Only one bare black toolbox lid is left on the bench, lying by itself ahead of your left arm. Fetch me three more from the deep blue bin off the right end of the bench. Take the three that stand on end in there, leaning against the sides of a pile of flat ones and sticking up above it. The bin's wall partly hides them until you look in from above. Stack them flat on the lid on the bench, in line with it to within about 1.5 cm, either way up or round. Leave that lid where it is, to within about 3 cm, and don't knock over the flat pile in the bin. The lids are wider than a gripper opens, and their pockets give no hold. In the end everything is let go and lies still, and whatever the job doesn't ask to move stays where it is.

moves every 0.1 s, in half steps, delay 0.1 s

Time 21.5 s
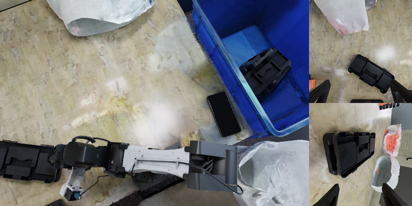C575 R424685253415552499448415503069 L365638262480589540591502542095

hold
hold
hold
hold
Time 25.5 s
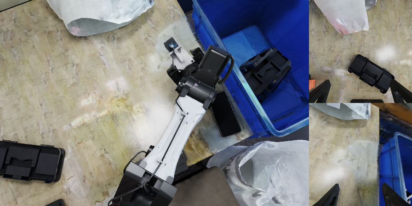C575 R523667333483567572580466550069 L365638262480589540591502542095

R613510532481550527500
R616514531481550527500
R616518529481552527500
R617522527482552529500
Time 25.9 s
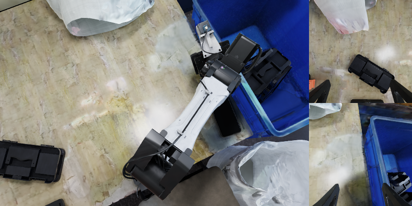C575 R543666340494570571593477530069 L365638262480589540591502542095

R617526527482552529500
R618528526485554528500
R618534526485554528500
R617538523485554528500
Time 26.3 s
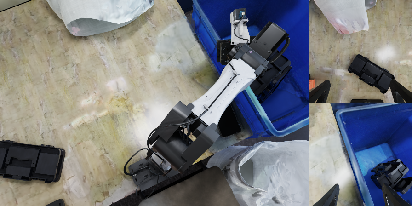C575 R563666346503573568599489507069 L365638262480589540591502542095

R620542522487556529500
R619550519487556529500
R615558518487558529500
R613564517487558527500
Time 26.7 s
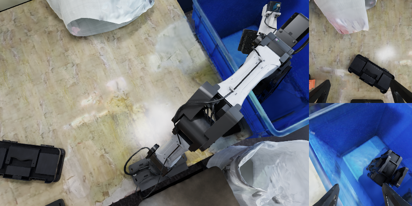C575 R584668351513575564598499482069 L365638262480589540591502542095

R612572516490558526500
R610578515490560526500
R609590512493560525500
R606598513494560523500
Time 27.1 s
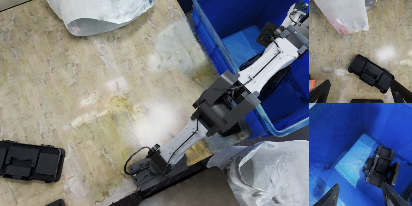C575 R603675356522578559590508456069 L365638262480589540591502542095

R592614509496558522500
R584622510498556519500
R558622507497544516500
R543614511498534510500
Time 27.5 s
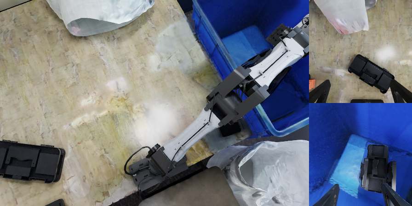C575 R617689358528580552575515435069 L365638262480589540591502542095

R524594509498522504500
R513578510500514500500
R506558507499508497500
R503550503497506501500
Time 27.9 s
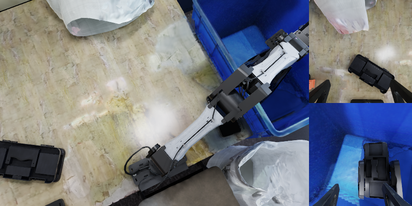C575 R620699359531581550568518429069 L365638262480589540591502542095

R502542501496506500500
R500540500495506502500
R498542499495504502500
R496544498495504502500
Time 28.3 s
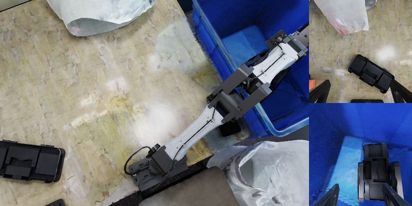C575 R621699359533580550567518428069 L365638262480589540591502542095

R495542497494502504500
R492536498494502504500
R493522501
R495504502
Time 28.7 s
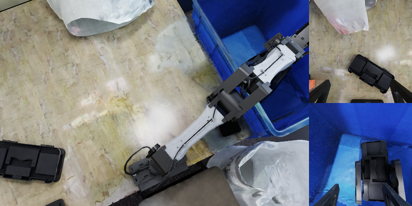C575 R621705358533582548566517426069 L365638262480589540591502542095

R498494504
R500494500
R501494498
R503494499
R503494499
R503494499
R501494498
R503494499
R500494500
R497516503
R492540507
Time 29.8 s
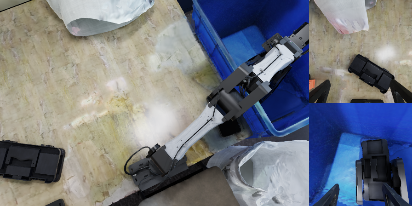C575 R621706359532582547566516426069 L365638262480589540591502542095

R487566514500496500500
R485574519
R486572522
R485572517500496500495
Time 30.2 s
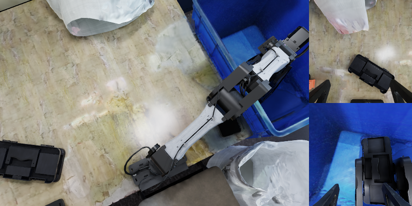C575 R619712360532582548566516427069 L365638262480589540591502542095

R490564513500498500494
R495552511
R496546509
R494540508
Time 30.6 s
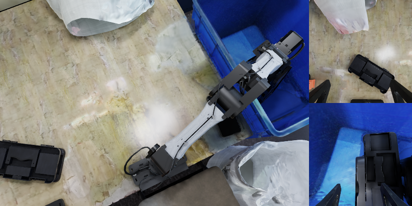C575 R618720361532582548567516428064 L365638262480589540591502542095

R492540507500500500492
R490540507499500502492
R491542505
R491544505
